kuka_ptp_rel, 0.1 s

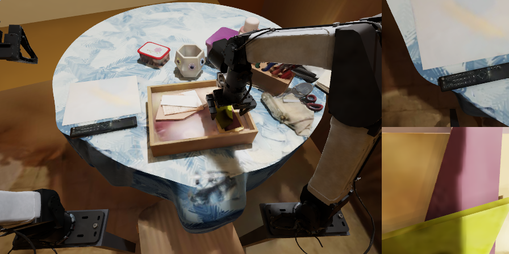R joints 28 109 81 -61 0 20, 311 -144 59, 1 0 -100, 14 -99 0, 95. L joints 13 76 98 -84 6 11, 272 358 302, 47 2 -88, 1 -100 -1, 95. Camera -86 -1 547, 58 -4 -81, -4 -100 2

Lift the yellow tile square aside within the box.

R: PTP_REL {A1 -0.12, A2 0.16, A3 0.62, A4 -0.44, A5 0.00, A6 -0.12}
